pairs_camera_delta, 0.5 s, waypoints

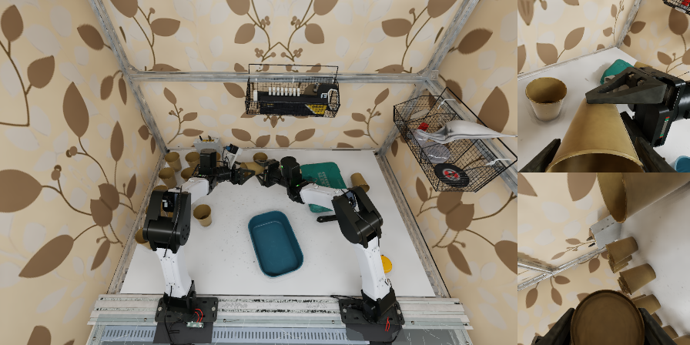R -6 -20 971, -74 -33 59, -7 91 41, 56. L -46 -13 941, 83 -15 53, 54 39 -75, 71. Camera 883, 0 -63 -78

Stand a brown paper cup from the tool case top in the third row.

R: position x=+0 y=+0 z=+1 rotation rx=-0.1 ry=+0.3 rz=+0.0 grip=+17 | L: position x=+2 y=-3 z=+5 rotation rx=+0.4 ry=-0.6 rz=-0.7 grip=-12
